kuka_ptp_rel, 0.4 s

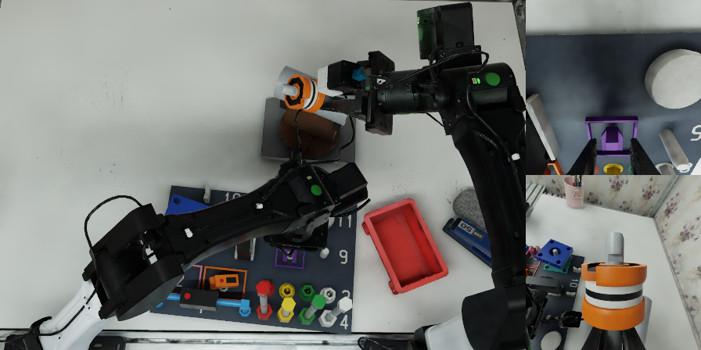R joints 10 95 95 -60 -52 -71, 345 -114 298, 19 83 -52, 96 -5 27, 14. L joints -61 131 107 -67 1 -56, 204 -82 40, -1 0 -100, -10 -100 0, 28. Camera -23 -23 990, 34 0 -94, 1 -100 1

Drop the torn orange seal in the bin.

R: GRIP(0.0)
L: PTP_REL {A1 6.47, A2 -12.36, A3 -5.90, A4 4.31, A5 6.10, A6 7.56}
L: GRIP(30.1)
